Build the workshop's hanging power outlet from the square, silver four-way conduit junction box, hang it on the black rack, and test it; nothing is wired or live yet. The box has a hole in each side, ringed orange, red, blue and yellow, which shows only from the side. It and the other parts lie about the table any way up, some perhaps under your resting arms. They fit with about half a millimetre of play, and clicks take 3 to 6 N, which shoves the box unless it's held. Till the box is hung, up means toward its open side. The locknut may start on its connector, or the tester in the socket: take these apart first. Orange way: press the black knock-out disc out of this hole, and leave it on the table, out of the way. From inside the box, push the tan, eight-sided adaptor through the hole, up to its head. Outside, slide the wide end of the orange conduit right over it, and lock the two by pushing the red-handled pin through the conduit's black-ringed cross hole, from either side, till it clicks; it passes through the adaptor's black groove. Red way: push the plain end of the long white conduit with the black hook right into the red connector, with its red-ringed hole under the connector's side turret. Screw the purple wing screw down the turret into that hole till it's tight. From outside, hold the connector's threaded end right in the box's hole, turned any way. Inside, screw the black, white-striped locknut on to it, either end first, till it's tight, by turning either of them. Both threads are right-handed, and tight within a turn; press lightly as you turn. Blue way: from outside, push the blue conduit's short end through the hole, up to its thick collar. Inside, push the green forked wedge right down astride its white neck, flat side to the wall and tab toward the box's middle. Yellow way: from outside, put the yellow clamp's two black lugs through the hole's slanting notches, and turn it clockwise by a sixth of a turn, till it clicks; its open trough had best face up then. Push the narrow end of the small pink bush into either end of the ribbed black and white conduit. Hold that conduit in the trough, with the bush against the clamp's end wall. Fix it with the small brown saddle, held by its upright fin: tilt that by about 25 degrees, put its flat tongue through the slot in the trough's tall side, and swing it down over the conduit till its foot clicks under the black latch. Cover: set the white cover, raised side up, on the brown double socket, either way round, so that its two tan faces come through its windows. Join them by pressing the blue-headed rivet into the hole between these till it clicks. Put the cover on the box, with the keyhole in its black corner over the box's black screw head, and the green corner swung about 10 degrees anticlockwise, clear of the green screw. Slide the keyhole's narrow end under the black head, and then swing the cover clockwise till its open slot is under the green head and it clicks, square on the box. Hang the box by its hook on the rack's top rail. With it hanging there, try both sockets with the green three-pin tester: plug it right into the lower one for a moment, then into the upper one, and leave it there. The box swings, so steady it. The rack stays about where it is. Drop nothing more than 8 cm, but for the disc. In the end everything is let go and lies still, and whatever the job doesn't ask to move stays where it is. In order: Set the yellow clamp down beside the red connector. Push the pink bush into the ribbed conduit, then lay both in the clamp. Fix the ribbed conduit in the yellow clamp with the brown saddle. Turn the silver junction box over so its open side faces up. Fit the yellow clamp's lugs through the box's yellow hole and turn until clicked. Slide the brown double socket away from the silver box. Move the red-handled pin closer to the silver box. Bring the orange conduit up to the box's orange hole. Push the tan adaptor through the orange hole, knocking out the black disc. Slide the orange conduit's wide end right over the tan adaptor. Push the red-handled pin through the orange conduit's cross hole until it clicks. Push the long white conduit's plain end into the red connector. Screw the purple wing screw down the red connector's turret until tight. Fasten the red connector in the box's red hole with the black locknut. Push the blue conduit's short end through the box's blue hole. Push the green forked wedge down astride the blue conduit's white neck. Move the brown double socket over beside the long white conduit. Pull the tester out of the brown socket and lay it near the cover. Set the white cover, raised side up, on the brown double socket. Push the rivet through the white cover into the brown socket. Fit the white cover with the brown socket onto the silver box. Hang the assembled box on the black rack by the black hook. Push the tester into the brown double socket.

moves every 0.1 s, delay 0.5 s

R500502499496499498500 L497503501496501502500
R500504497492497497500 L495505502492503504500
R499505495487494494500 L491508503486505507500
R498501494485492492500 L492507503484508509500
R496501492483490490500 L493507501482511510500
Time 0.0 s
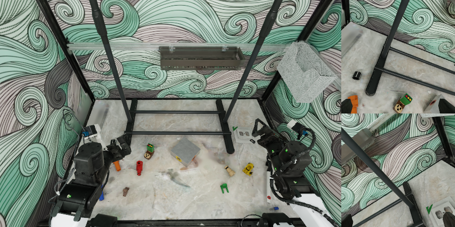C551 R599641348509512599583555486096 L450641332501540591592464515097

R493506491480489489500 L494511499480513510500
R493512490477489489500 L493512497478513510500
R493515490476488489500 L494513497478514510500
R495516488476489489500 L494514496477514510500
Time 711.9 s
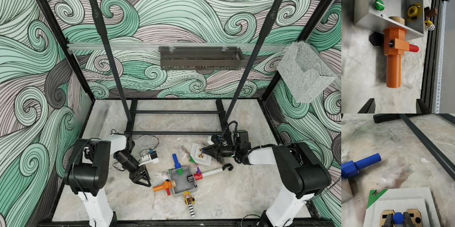C551 R544697347413542524528504596009 L480699308564562455521430432045

R498496499502498502492
hold
hold
hold
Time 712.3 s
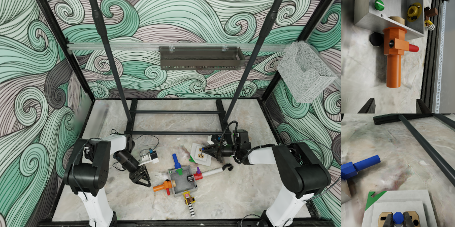C551 R544696348412541525528501596009 L480699308564562455521430432045

R500502499
R501502499
R501502499
R501502499
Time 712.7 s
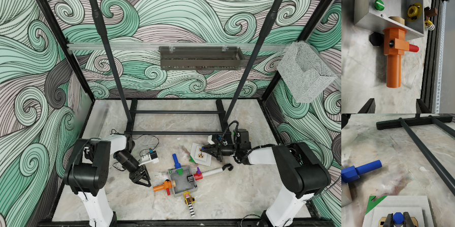C551 R543695348410538524525499597009 L480699308564562455521430432045

R501502499
R501502500
R501502499
R501502500
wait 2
R501503500
R501505500
R501507500
R501507501
R501506501
R501504502
R501502503
R501500503
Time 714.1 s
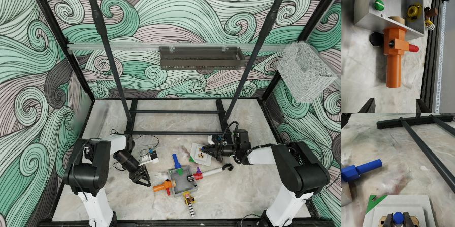C551 R543696348410538523525500597009 L480699308564562455521430432045

R501498503
R501498503
R501498503
R501498503
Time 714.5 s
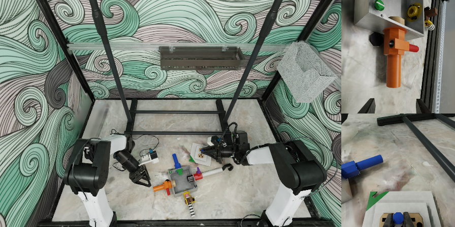C551 R543698347411539523525502597009 L480699308564562455521430432045

R500498502
hold
hold
hold
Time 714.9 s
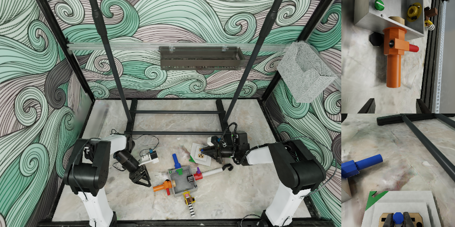C551 R543699347411539523525501597009 L480699308564562455521430432045

hold
hold
R501502500
R501503500
